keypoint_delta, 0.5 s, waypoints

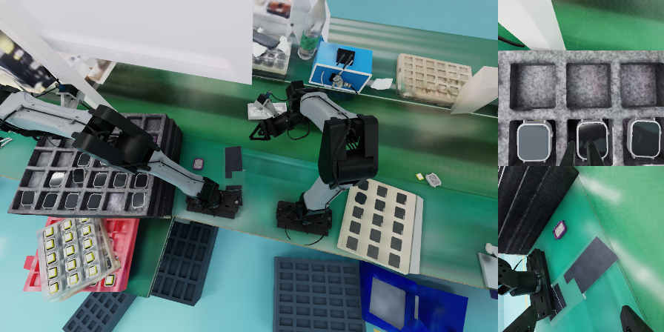R 29 635 358, -79 60 -10, 44 67 60, 72. L -496 556 336, 3 88 47, 100 -2 -3, 12. Camera 765, 0 94 35, 100 0 0

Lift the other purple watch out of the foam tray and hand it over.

R500500500502503503498497498 L651514487518518458472517458
